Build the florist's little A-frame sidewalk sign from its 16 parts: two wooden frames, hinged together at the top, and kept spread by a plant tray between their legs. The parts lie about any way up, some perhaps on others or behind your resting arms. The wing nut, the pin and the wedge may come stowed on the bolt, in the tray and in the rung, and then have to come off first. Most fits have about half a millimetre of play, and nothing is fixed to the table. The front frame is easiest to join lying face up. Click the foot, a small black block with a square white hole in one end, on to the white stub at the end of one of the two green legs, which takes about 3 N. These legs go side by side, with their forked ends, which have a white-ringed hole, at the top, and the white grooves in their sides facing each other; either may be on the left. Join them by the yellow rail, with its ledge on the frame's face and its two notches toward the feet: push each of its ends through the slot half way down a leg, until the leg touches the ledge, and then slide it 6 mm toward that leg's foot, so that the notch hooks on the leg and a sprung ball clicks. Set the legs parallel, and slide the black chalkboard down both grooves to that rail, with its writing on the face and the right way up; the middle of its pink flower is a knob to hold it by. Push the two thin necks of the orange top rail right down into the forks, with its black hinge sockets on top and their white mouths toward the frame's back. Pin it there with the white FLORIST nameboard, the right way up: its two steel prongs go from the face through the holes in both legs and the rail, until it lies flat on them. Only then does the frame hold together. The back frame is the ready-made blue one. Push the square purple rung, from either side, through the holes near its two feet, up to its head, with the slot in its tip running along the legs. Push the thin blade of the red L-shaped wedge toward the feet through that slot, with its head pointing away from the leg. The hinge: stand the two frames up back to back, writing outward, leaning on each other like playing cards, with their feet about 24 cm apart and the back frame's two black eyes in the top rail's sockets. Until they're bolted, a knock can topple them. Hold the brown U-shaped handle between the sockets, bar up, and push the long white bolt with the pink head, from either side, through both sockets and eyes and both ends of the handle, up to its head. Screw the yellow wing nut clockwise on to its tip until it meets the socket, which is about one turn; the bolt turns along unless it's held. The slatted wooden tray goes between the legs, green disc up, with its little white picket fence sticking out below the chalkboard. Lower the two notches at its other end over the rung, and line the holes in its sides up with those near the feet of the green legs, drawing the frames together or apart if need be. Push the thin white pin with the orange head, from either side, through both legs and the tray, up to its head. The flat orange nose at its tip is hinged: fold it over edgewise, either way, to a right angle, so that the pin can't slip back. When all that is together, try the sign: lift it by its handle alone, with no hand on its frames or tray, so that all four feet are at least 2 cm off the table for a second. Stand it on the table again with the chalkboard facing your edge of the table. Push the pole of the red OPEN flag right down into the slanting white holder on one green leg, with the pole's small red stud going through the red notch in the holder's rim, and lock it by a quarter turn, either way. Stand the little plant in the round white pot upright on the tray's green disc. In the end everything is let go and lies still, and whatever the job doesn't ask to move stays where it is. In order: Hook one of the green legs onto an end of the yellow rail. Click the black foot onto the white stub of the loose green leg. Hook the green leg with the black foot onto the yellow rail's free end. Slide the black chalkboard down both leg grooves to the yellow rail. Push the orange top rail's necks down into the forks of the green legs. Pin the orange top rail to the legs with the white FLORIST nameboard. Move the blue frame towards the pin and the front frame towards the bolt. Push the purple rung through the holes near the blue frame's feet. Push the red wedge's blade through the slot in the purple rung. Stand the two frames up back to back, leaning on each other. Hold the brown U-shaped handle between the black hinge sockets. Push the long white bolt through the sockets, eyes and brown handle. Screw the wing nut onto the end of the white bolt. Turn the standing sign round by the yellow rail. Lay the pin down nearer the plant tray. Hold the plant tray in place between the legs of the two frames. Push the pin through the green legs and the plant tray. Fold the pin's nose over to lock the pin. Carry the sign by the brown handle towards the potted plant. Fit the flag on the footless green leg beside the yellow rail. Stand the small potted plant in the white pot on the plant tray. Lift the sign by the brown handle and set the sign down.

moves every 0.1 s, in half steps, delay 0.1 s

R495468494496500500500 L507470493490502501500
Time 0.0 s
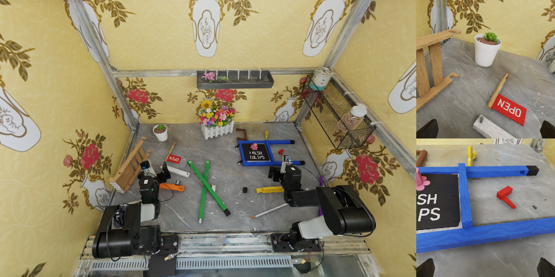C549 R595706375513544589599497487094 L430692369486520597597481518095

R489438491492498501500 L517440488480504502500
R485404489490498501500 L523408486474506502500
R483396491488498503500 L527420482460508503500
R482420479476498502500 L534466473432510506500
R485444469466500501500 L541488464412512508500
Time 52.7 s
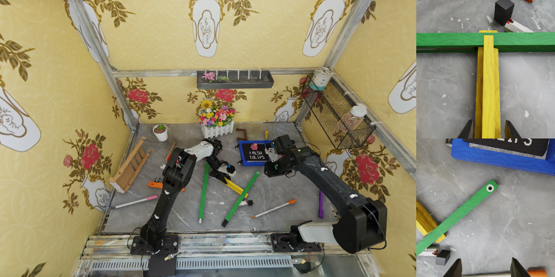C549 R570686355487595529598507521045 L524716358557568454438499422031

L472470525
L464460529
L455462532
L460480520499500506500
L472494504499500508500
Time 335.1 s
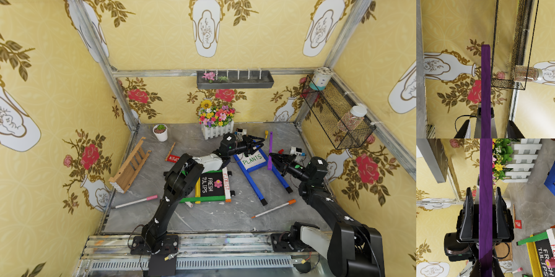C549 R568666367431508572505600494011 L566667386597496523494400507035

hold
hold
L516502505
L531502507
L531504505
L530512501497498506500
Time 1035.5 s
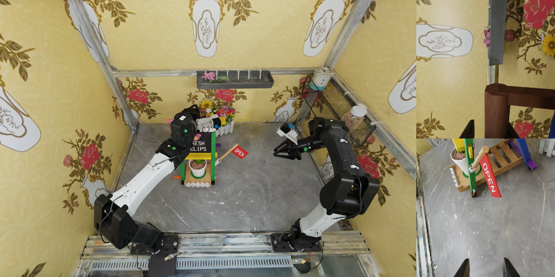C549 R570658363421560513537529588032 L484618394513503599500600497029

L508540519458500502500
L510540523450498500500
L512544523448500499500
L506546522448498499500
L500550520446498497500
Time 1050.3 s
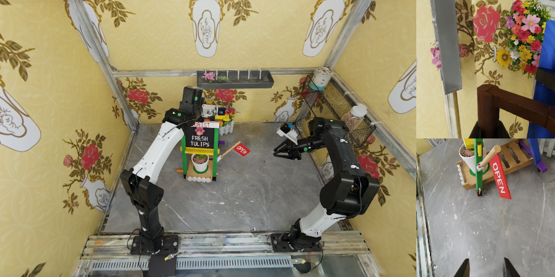C549 R570658363421560513537529588032 L491626408520545587496589455016

L491376465525496488490
L490364459529496487490
L492360459533496485490
L492358459535498485490
L494358458537498485490
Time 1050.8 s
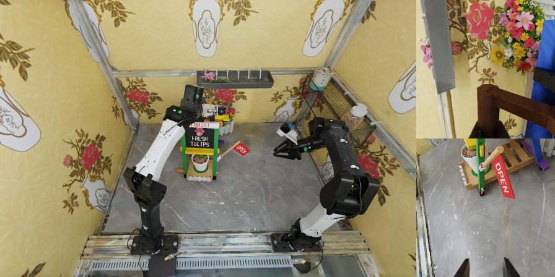C549 R570658363421560513537529588032 L490627408517550585496587450016

L497358460537500487490
L497358460537500487490
L497358460537502487490
L499362462537502485490
L499362460537502485490
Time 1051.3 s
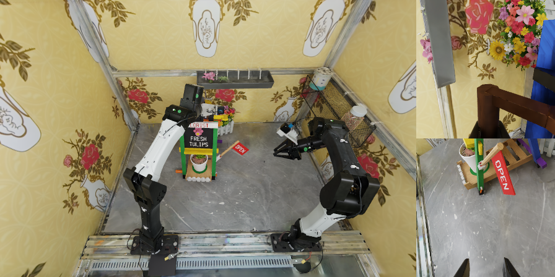C549 R570658363421560513537529588032 L489626407514550586497587450016

L500368456533500483490
L496376452529498483490
L488390451525496484490
L484410457521496486490
L480424460517494486490
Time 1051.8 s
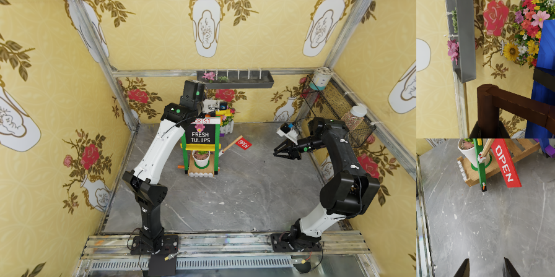C549 R570658363421560513537529588032 L490617404514543589499590456016

L480428460517494488490
L481426462517496486490
L483422461519496486490
L483420461521496484490
L485420463521496484490
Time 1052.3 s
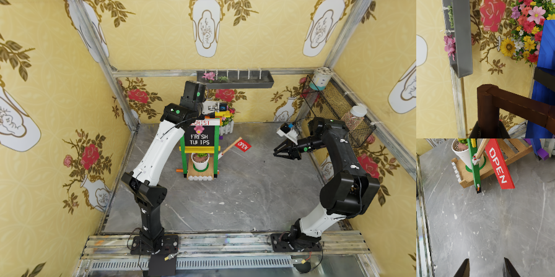C549 R570658363421560513537529588032 L489617402511545589499589455016

L485422467521498484490
L487428471519498486490
L488434475517498486490
L488436477517500488490
L488436477519500486490
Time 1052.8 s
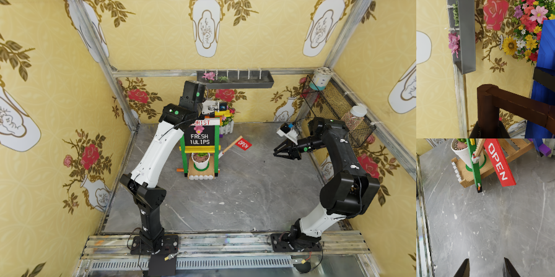C549 R570658363421560513537529588032 L489615400510544589500590456016

L490436479519500486490
L493446485517500488490
L500468498511500491490
L509494513506500495490
L518512527
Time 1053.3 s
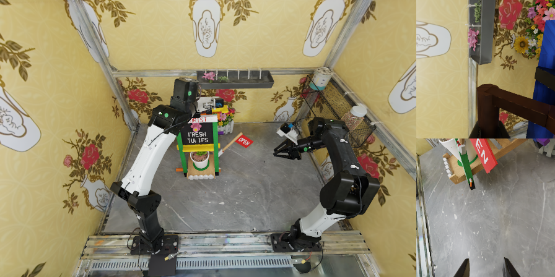C549 R570658363421560513537529588032 L485605394512537592505593462016

L519514529
L519514529
L516512527
L514506523
L509494515506500495490
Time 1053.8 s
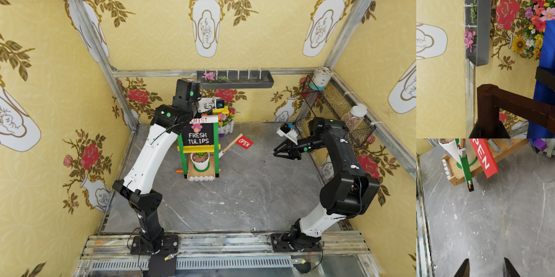C549 R570658363421560513537529588032 L486607396511538592504592461016

L507480507510500495490
L502472502511502493490
L502470502511502493490
L502468502511502493490
L502462500513500493490
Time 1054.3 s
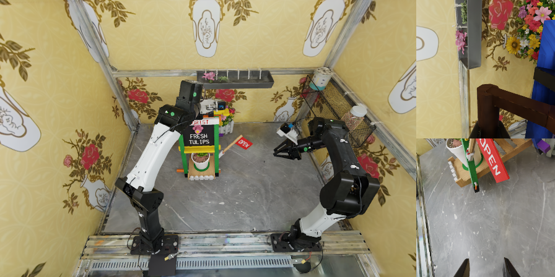C549 R570658363421560513537529588032 L487612397511542590503591458016

L500462500513500493490
L500462500513500493490
L500462502513500493490
L500462502513500493490
L500462502513500493490
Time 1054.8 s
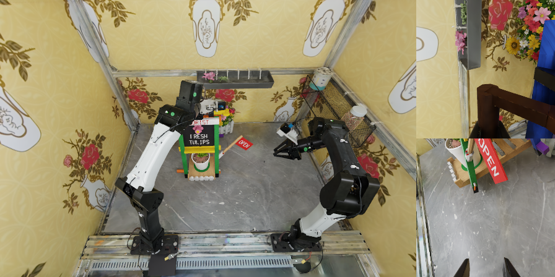C549 R570658363421560513537529588032 L487612397511542590503591458016

L500462502513500493490
L500462502513500493490
L500462502513500493490
L500464502513500493490
L500464502513500493490
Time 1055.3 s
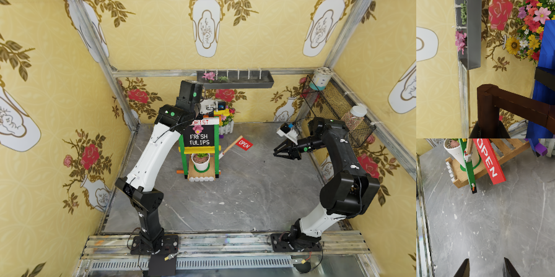C549 R570658363421560513537529588032 L487612397511542590503591458016

L502464502513500493490
L502468504511500493490
L505474508512500495490
L505480510510500495490
L505486512508500495490
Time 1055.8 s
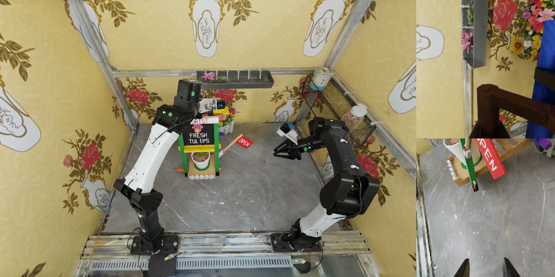C549 R570658363421560513537529588032 L487609396512540591504591460016

L505486512508500495490
L507486511508500495490
L509486511508500495490
L507486511508500495490
L505486512508500495490
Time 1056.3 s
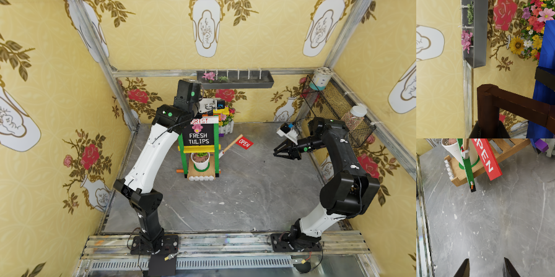C549 R570658363421560513537529588032 L487609396512540591503592460016

L505486512508500495490
L507486511508500495490
L507486511508500495490
L507486511508500495490
L507484511508500495490
